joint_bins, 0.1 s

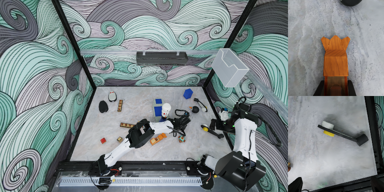R joints -33 67 63 -73 -4 -18, 191 -415 168, 24 -6 -97, -27 -96 0, 95. L joints -64 142 109 -16 -17 -19, 311 -236 16, 54 -44 -72, -62 -78 1, 31. Camera -138 68 869, 66 -1 -75, 0 -100 0

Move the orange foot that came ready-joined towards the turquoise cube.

128 128 128 128 128 128 247 128 128 128 128 128 128 0
